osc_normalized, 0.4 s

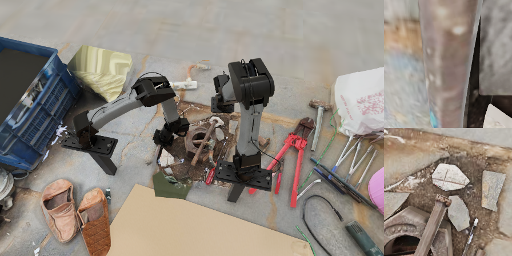R 333 -178 251, 43 8 -90, 17 -99 0, 39. L 183 107 27, -13 35 -93, -1 -94 -35, 17. Camera -349 -194 1192, 50 11 -86, 22 -98 0

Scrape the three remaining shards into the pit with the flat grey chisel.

[0.000, 0.000, 0.000, 0.000, 0.000, 0.000, 0.14, 0.060, -0.207, 0.075, -0.073, 0.107, 0.016, 1.00]
